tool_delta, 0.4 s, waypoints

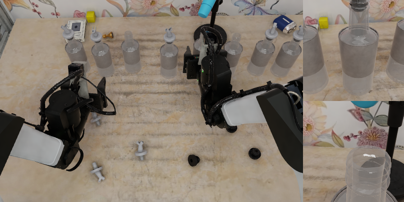R 118 611 550, -5 16 99, 100 1 5, 70. L -195 618 453, 12 21 97, 99 1 -13, 68. Camera 705, -4 85 52, 100 4 0

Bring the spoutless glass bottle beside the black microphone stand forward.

R496502502499498498464 L513503493499505500501
